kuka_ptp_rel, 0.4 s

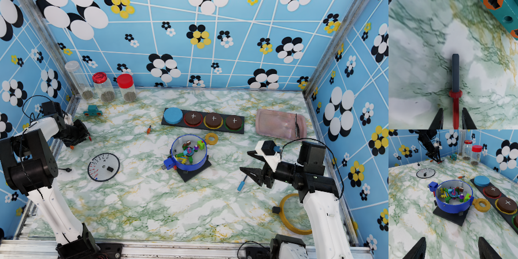R joints -10 56 41 -34 -64 -47, 247 -196 214, 44 83 -34, 88 -47 0, 58. L joints 23 120 82 -32 18 -19, 448 438 24, 42 -16 -89, 54 -75 39, 21. Camera -93 -31 884, 56 1 -83, 2 -100 1

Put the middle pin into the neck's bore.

R: GRIP(57.3)
L: PTP_REL {A1 -0.12, A2 0.40, A3 -0.16, A4 0.58, A5 -0.05, A6 -0.11}
L: GRIP(20.1)
